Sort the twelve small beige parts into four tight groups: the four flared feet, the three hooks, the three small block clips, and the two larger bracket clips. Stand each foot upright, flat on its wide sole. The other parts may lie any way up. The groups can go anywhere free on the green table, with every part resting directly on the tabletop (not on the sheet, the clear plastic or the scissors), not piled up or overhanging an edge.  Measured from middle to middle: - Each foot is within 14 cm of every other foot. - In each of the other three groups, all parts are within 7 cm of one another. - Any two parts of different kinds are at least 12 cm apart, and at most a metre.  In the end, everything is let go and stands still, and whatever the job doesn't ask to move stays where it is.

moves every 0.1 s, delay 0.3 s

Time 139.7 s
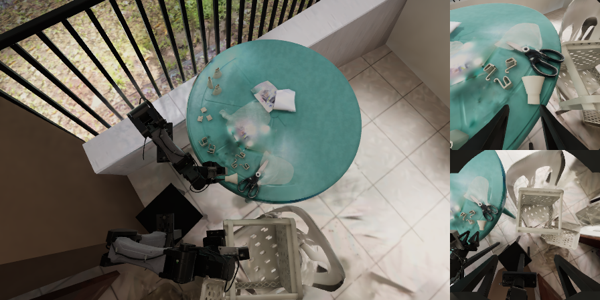C574 R502721223544590506511502401092 L498785299580560506503506400050

L506491492494502494500
L506491492494502494500
L505491492494502495500
L505491492495501495500
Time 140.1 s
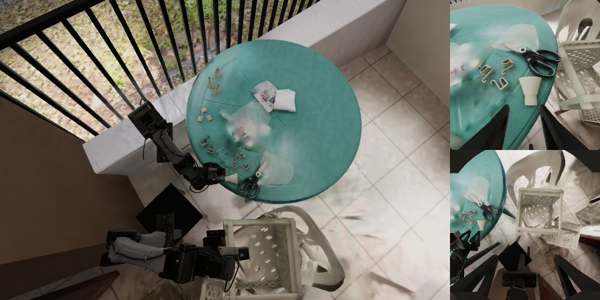C574 R502721223544590506511502401092 L498785298581559504501506400050

L505492493495501496500
L504493495496500497500
L502496498
L501498499
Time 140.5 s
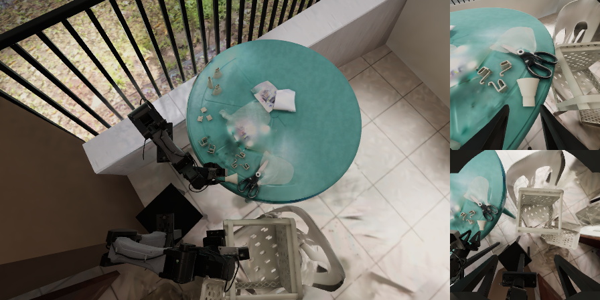C574 R502721223544590506511502401092 L499784297582557501500503400050

hold
hold
hold
hold
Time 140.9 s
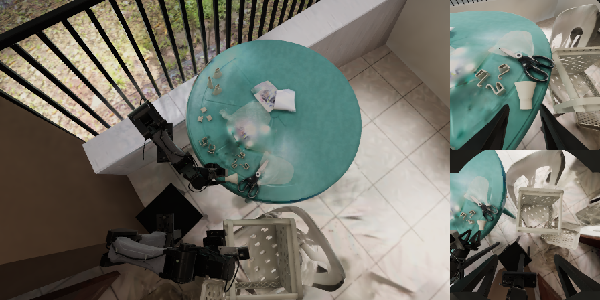C574 R502721223544590506511502401092 L499783296583555500499501400050

L502507500
L504514499500499500500
L505519498501498500500
L506521499
L505512500
L507508500498498499500
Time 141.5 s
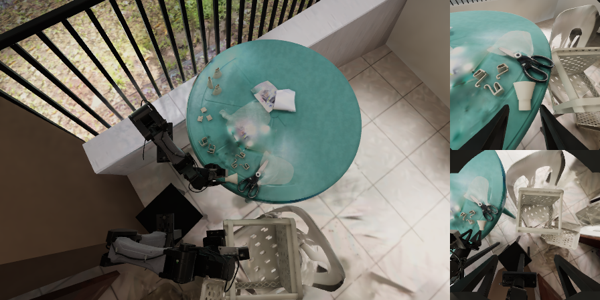C574 R502721223544590506511502401092 L500785295583555500499500400050

L507507500498498499500
L507509502
L506510502
L506509502
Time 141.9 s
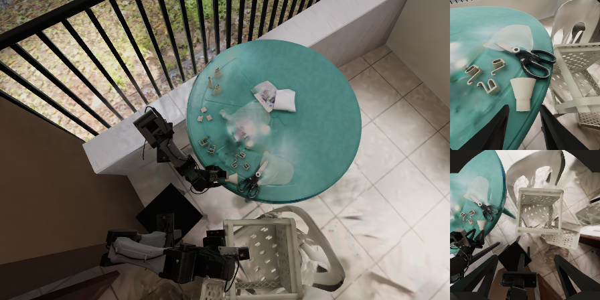C574 R502721223544590506511502401092 L501789295583556500499501400050

L506508501
L506509502
L506509502
L505507502
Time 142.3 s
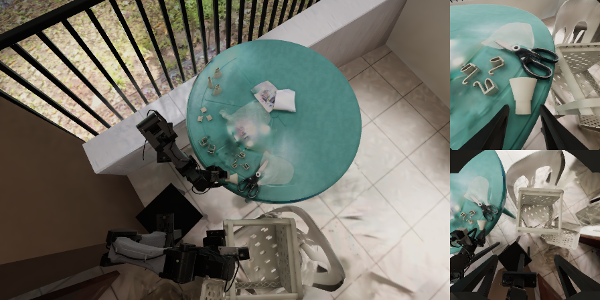C574 R502721223544590506511502401092 L502792295583556500500500400050

L504505501
L503503501
L503503502
L502503502
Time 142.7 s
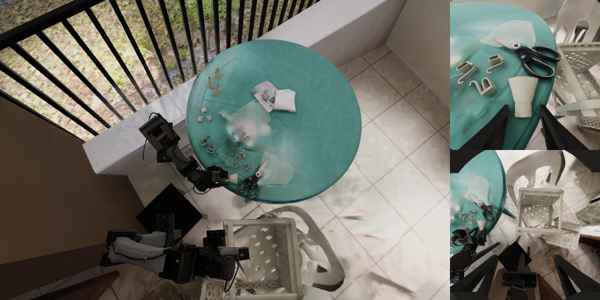C574 R502721223544590506511502401092 L502794295583556500500500400050

L502504502
L502503502
L502501501
L502499500
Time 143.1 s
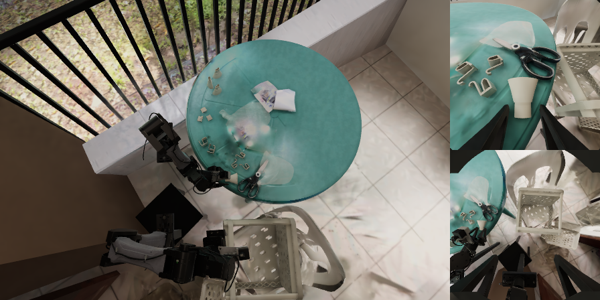C574 R502721223544590506511502401092 L503794295583556500500500400050

L502499499
L502499498
L501499498
L501499498
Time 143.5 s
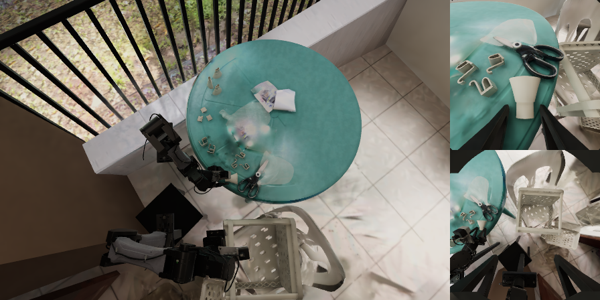C574 R502721223544590506511502401092 L503795295583556501501501400050

L501498498
L501498498
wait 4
L500500500500500500460
L499500500500500500460
L500500500500500500470
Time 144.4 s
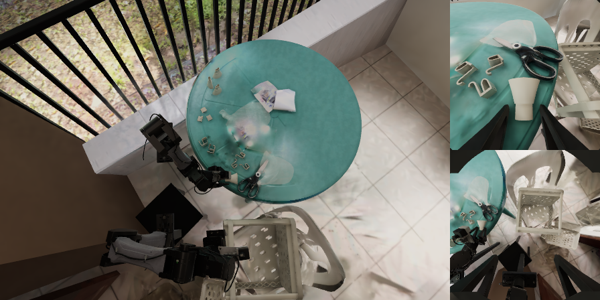C574 R502721223544590506511502401092 L503794295583556501501500400050

L500500500500500500478
L500500500500500500478
L500500500500500500478
L499485500
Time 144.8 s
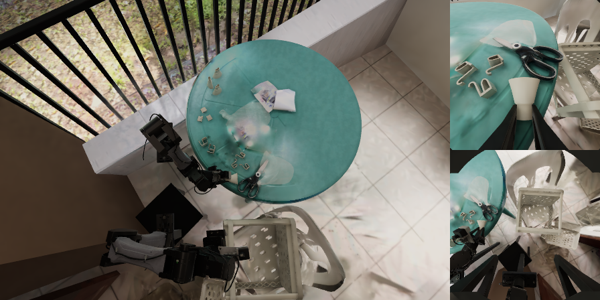C574 R502721223544590506511502401092 L503794295583556501501500400024

L500470500501501501490
L499448501504503506490
L499432502507506512490
L496437521512509519490
L489453542518511525490
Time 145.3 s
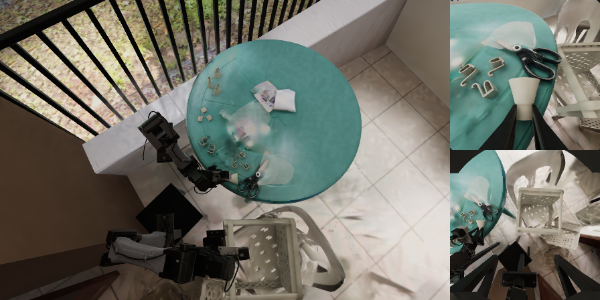C574 R502721223544590506511502401092 L504790295583556501500500400024

L481487557521511528490
L477507557520512528490
L476515552517513526490
L480511535511512520490
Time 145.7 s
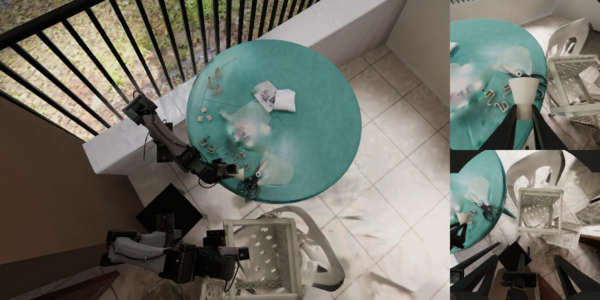C574 R502721223544590506511502401092 L509764298579561498496502400024

L485501531508512516490
L489496531506512514490
L491495540507512515490
L491495530505510512490
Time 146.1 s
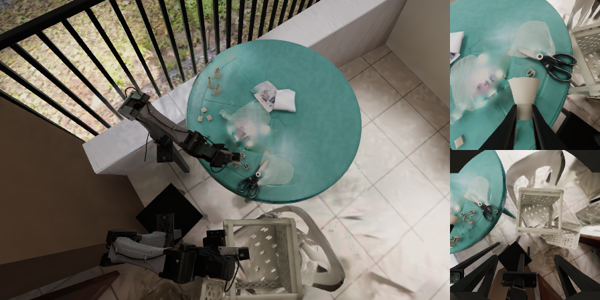C574 R502721223544590506511502401092 L505767315562578504488515402024

L489496528505512512490
L488498530505512514490
L490498539506512515490
L490500530505510513490
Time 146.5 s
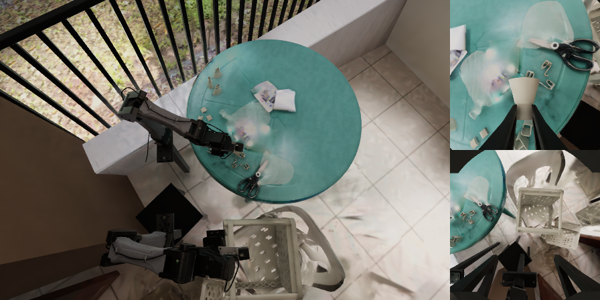C574 R502721223544590506511502401092 L506766327553585507481520404024

L489505527505511515490
L487507529505512517490
L489505538506511518490
L489503529505510515490
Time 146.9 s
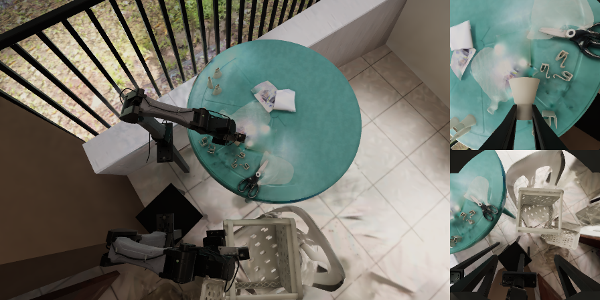C574 R502721223544590506511502401092 L506764339545589509473523406024

L487504527504511515490
L487504530504511516490
L488504539505510518490
L488504529504509515490
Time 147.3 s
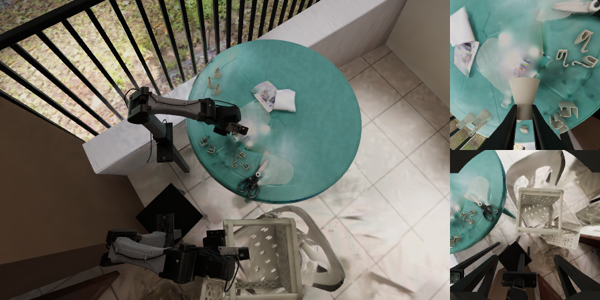C574 R502721223544590506511502401092 L506765351535593513465525410024

L486504527504510516490
L485503531505510517490
L486502540506509519490
L485503532505508516490
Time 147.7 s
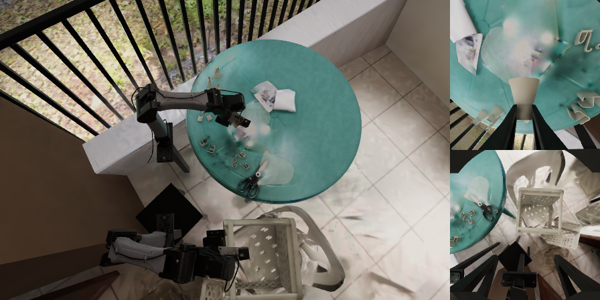C574 R502721223544590506511502401092 L506765363526595516456526414024

L483503531505508518490
L483503533505509519490
L485503541506509520490
L483504532505507518490
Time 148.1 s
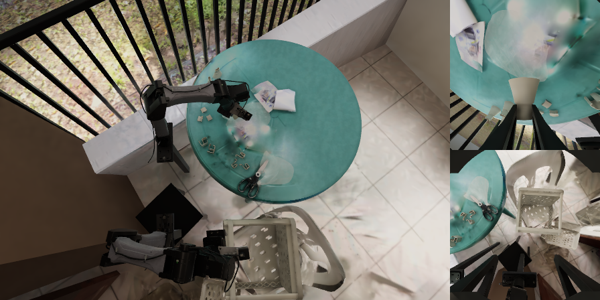C574 R502721223544590506511502401092 L507764374517597519448526418024

L481503531505507519490
L481502532505508519490
L483501540506508520490
L481503532504506519490
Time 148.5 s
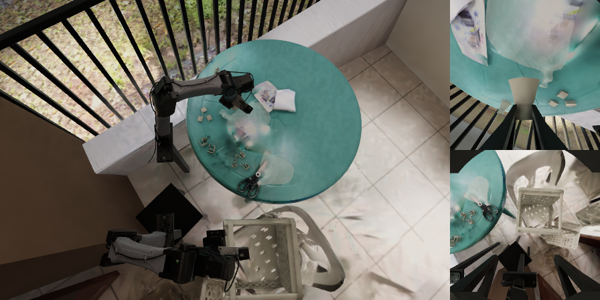C574 R502721223544590506511502401092 L507765386507597525441525423024

L481503531504507520490
L481503532504508521490
L481502539505508522490
L480503531503506519490
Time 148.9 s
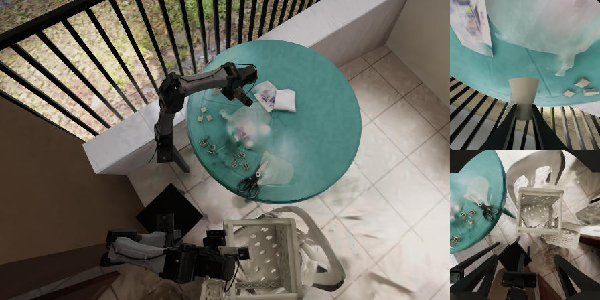C574 R502721223544590506511502401092 L507764399499595532435523428024

L479503531503506520490
L480503532504507521490
L482504538505508523490
L480505529503506521490
